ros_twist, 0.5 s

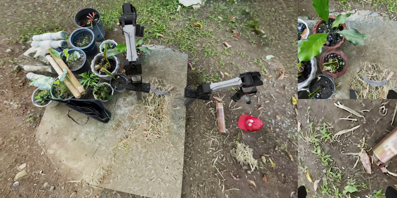R 105 -716 295, 9 -35 -93, -70 65 -31, 95. L 274 295 800, 47 -1 -88, -1 -100 0, 95. Camera -410 110 1578, 28 3 -96, 13 -99 1

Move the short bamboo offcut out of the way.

right_twist: {linear: {x: -0.202, y: 0.124, z: -0.181}, angular: {x: 0.05, y: -0.12, z: -0.89}}
right_gripper: {position: 0.095}
left_twist: {linear: {x: 0.000, y: 0.000, z: 0.000}, angular: {x: 0.00, y: 0.00, z: 0.00}}
left_gripper: {position: 0.095}
